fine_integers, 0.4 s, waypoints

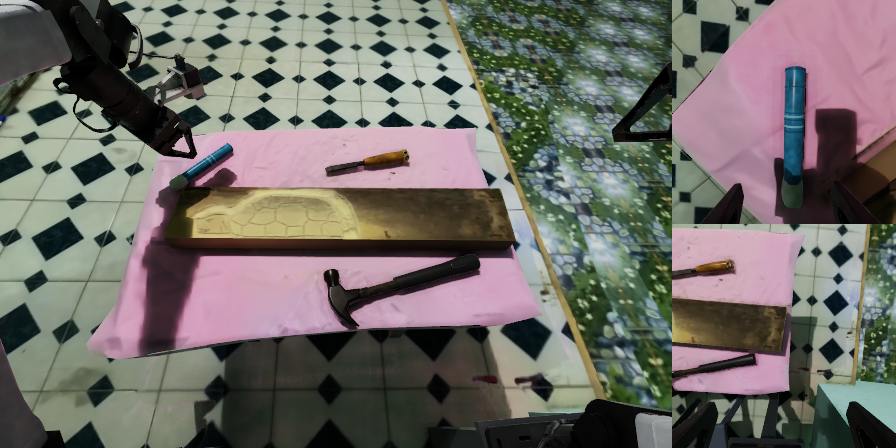R 275 -340 298, 44 2 -90, 3 -100 0, 95. L 505 258 79, 24 -22 -94, -65 -76 1, 61. Camera 56 13 489, 54 -7 -84, -7 -100 4
27461,-34015,29827,-30490,-466,-7091,9460,50480,25810,7932,27974,-10386,4685,6145

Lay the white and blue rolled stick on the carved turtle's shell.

27462,-34014,29830,-30489,-466,-7092,9460,51217,24122,1939,27748,-10612,4453,6024
